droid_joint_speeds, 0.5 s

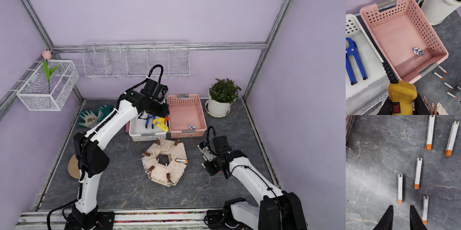R joints 12 65 35 -42 -7 -20, 219 -237 49, 28 19 -94, 54 -84 -1, 24. L joints -36 122 127 -58 5 -12, 434 -23 218, 42 -43 -80, -47 -86 21, 29. Camera -136 -53 874, 64 -1 -77, -2 -100 0

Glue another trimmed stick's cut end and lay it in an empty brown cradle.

[-0.01, 0.00, -0.01, 0.00, 0.00, -0.01, 0.75, 0.00, 0.00, 0.00, 0.00, 0.00, 0.00, 1.00]
